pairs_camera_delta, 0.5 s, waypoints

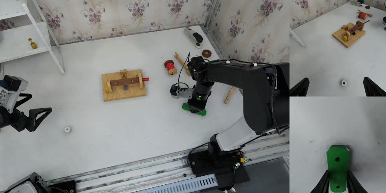R 211 49 794, 1 55 84, 40 -77 50, 30. L -338 22 584, 46 -31 83, 84 46 -29, 92. Camera 712, 0 -54 -84

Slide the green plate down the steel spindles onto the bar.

R: position x=-143 y=-88 z=-110 rotation rx=+19.7 ry=-7.0 rz=-13.6 grip=-30 | L: position x=+0 y=+0 z=+0 rotation rx=+0.1 ry=+0.0 rz=+0.0 grip=-1
